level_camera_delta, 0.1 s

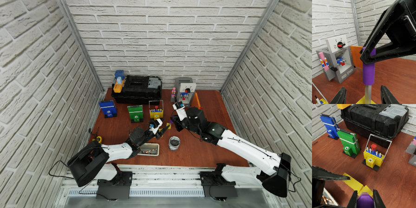R 105 619 389, -55 52 65, 80 9 60, 20. L 58 657 372, 82 -6 57, 57 13 -81, 46. Camera 885, 1 78 62, 100 -1 0

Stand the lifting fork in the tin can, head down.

R516509467497493492481 L497515498497501503501
